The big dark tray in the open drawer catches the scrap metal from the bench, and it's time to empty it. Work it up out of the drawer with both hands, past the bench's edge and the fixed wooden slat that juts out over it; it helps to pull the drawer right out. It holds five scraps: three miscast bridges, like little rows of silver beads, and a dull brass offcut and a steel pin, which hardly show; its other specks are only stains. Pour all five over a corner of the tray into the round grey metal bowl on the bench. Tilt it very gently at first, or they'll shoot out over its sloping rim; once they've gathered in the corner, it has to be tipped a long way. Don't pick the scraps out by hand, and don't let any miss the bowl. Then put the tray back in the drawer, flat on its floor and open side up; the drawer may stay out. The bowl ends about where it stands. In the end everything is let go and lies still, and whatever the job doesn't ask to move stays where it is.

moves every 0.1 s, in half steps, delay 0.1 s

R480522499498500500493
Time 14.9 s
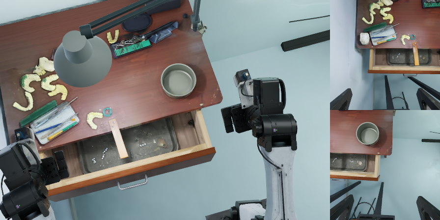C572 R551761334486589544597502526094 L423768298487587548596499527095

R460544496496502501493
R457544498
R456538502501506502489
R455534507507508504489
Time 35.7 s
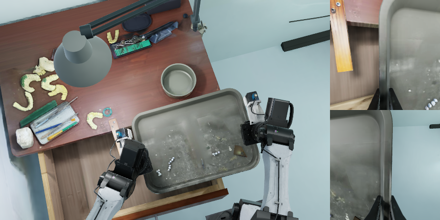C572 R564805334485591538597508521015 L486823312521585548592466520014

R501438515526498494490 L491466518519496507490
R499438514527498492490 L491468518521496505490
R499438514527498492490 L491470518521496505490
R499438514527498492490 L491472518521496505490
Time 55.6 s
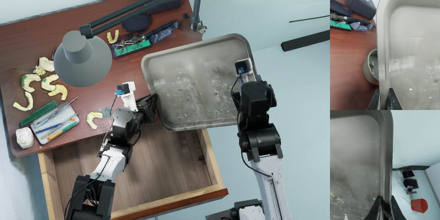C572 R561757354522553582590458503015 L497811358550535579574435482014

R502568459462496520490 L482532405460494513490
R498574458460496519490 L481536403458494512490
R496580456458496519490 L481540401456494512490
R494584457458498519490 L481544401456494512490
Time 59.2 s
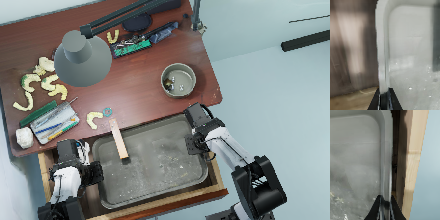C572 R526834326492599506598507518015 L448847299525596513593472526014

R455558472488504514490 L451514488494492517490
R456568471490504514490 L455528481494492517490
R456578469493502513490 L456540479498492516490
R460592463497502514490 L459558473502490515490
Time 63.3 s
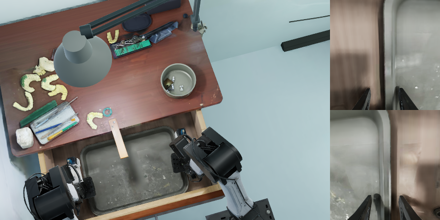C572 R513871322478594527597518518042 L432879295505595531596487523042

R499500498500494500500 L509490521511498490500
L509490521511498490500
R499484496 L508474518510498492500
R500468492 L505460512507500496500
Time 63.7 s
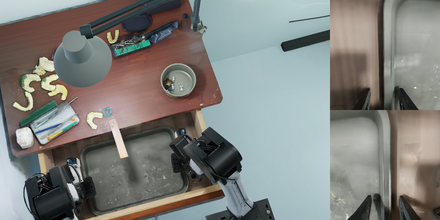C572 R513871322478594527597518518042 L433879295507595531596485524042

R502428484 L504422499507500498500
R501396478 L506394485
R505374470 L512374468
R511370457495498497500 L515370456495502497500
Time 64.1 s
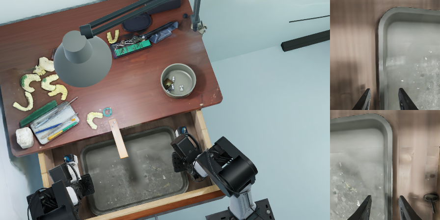C572 R513859322475592530596520520042 L433866298506592538596484523042

R522378446490500491500 L518374443487502493500
R528382443484502488500 L522378437482502491500
R525424459487502486500 L518420451482502491500
R522464470487502486500 L516462461483504492500
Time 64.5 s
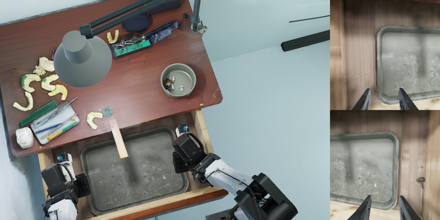C572 R512837318472591532595522522042 L433843295504591541596485524042

R521502474487502486500 L515500465483504492500
R516508483490502489500 L510506476489504493500
R505500495497502495500 L504500491495502497500
L501498496
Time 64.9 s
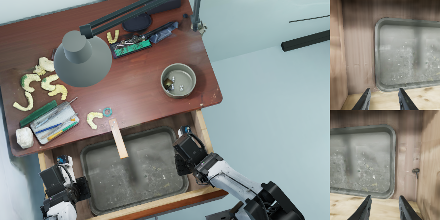C572 R515835314477593527596518520042 L435841291507593535595483525042

R495496503
R495494505 L497496503
R494494507 L496494507
R497496505 L496494507
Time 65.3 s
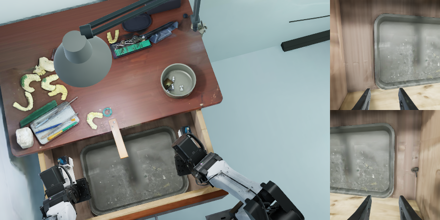C572 R515835314478594527596517520042 L436841289509594533595483524042

L497496505
hold
hold
hold
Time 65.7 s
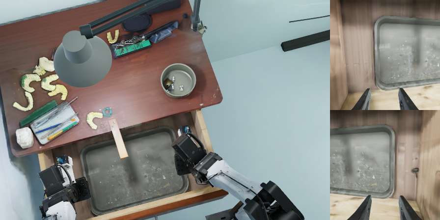C572 R515834314478594527596517520042 L435841290508594534596483524042

hold
hold
hold
hold
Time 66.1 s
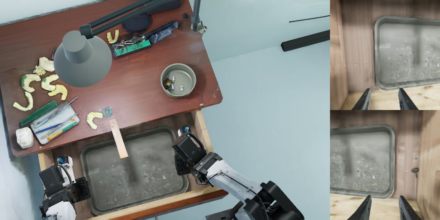C572 R515834314478594527596517520042 L435841290508594534596483524042

hold
hold
hold
hold
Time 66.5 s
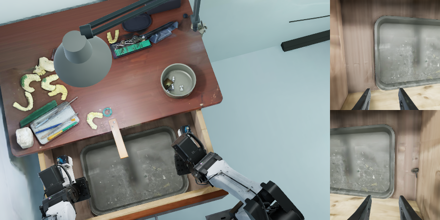C572 R515834314478594527596517520042 L435841290508594534596483524042

hold
hold
hold
hold
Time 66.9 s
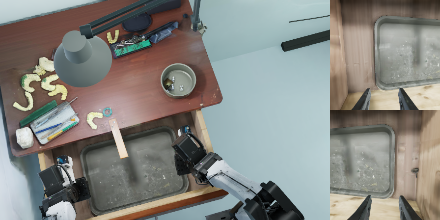C572 R515834314478594527596517520042 L435841290508594534596483524042

done
